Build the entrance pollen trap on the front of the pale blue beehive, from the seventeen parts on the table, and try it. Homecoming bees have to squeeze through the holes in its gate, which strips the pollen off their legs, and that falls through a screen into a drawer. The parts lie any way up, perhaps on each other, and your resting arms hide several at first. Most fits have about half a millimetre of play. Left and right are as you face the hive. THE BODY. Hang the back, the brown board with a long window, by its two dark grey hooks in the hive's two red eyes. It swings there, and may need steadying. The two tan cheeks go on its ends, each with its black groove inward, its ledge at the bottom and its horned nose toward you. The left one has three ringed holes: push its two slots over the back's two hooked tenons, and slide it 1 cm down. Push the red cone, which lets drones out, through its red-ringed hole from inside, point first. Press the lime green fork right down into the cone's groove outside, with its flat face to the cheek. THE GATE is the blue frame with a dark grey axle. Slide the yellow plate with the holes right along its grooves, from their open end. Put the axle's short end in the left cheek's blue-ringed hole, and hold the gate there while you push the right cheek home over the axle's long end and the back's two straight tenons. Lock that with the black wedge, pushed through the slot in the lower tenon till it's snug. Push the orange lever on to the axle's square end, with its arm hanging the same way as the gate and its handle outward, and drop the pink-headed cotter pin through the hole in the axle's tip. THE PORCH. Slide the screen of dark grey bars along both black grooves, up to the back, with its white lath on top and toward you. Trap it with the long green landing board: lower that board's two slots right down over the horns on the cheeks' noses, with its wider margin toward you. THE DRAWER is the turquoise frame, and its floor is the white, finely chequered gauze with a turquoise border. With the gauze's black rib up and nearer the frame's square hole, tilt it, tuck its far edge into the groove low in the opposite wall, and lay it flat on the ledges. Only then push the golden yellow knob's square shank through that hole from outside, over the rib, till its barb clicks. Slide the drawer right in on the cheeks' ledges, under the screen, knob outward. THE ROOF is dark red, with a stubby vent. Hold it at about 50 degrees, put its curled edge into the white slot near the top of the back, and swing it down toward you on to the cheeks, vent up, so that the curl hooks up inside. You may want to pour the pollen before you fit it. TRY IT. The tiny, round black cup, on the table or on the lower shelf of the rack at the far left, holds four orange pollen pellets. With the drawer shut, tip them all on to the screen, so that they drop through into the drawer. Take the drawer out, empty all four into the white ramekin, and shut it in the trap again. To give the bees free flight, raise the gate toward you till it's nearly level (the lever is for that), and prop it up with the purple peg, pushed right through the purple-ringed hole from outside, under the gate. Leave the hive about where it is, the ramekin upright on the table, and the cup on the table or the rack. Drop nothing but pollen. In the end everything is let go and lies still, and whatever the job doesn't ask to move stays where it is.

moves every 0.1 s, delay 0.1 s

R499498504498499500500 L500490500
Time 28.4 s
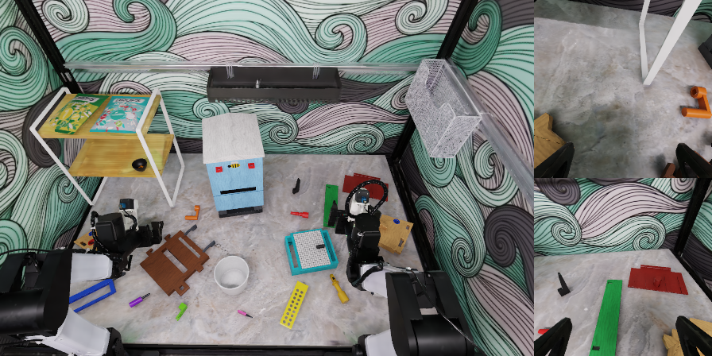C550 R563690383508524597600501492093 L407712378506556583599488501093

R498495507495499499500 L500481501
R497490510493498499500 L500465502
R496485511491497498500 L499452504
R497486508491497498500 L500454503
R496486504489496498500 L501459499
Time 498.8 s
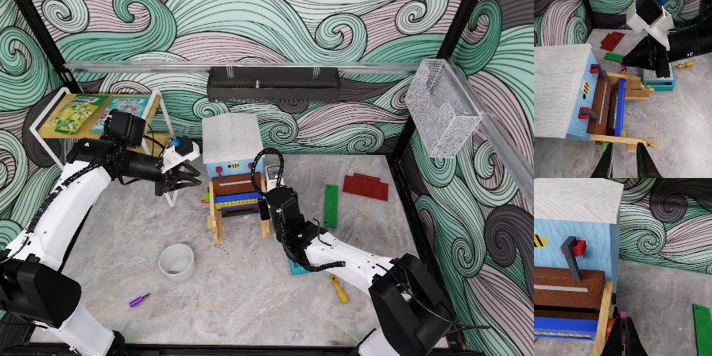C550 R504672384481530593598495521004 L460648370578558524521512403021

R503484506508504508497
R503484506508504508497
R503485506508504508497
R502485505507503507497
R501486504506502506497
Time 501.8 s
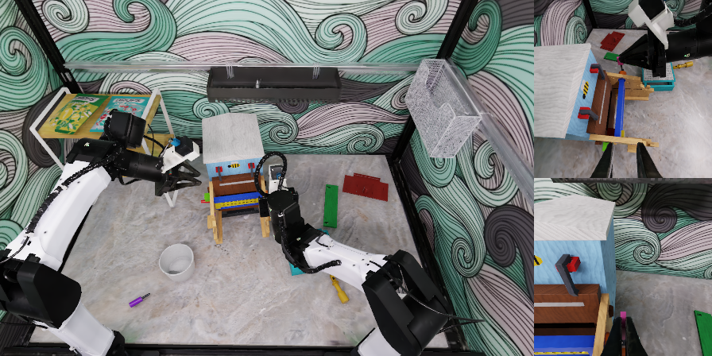C550 R505670386484521596599500517004 L460648370578558524521512403021

hold
R500501500
R499502500
R498503499
R498505499
R499506499
R500506500
R500505500
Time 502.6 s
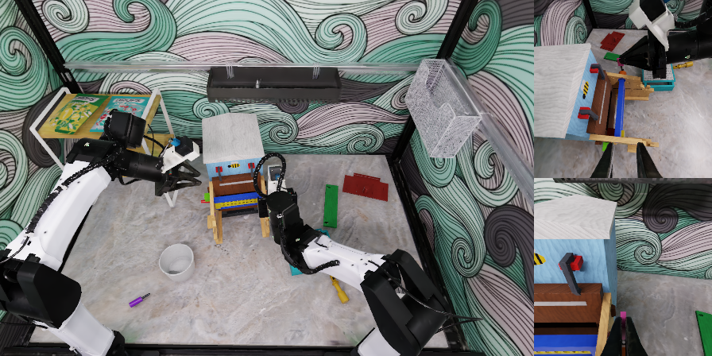C550 R504671386484521596599500517004 L460648370578558524521512403021

R500505500
R500504499
R501504499
R501503500
R501503500
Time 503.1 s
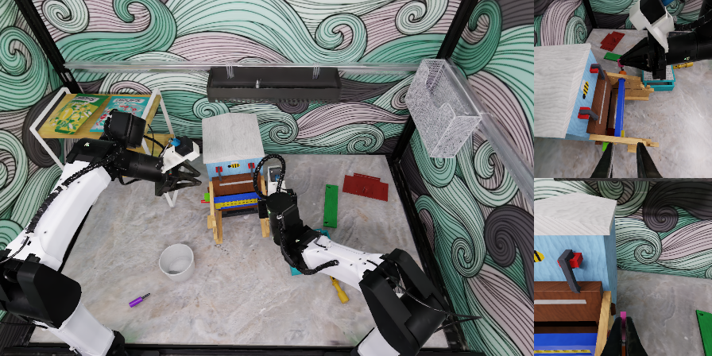C550 R504672386484521596599500517004 L460648370578558524521512403021

hold
R500502500
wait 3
R500501500
R500502500
R500502500
R500503500
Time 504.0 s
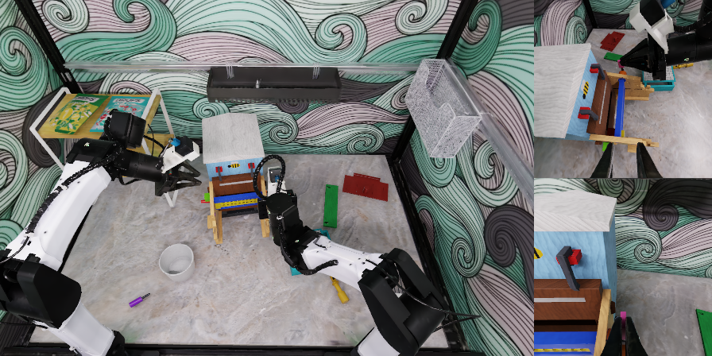C550 R504672386484521596599499517004 L460648370578558524521512403021

R500505500
R500507500
R500507500
R500507500
R500504500
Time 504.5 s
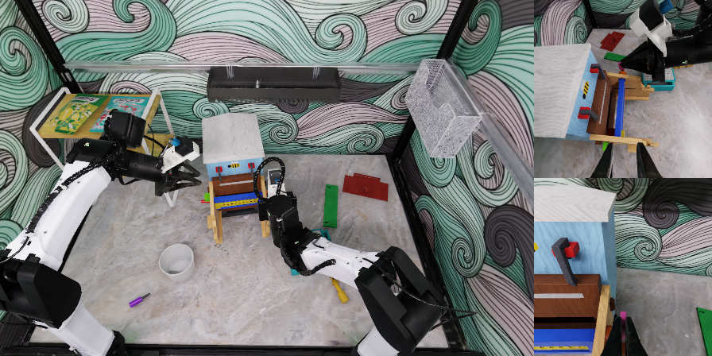C550 R504675386484521596599499517004 L460648370578558524521512403021

hold
hold
hold
hold
R500501500500499500516
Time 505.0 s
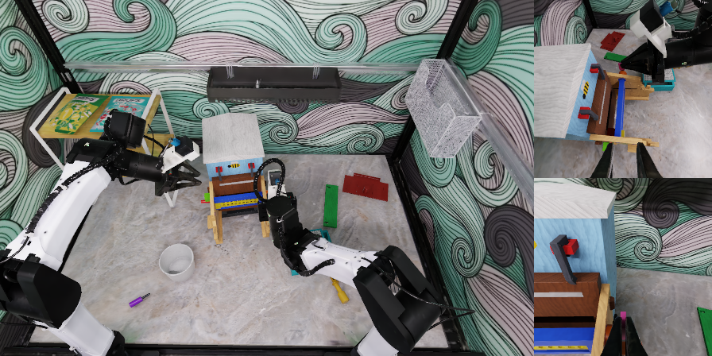C550 R504675386484521597599499517004 L460648370578558524521512403021

R500501500500499500516
R500501500500499500512
hold
R498499500
R498499500
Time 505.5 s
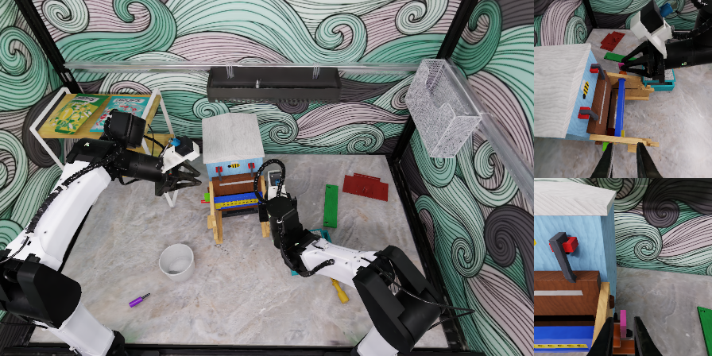C550 R504675386484521596599500517018 L460648370578558524521512403021

hold
hold
hold
hold
hold
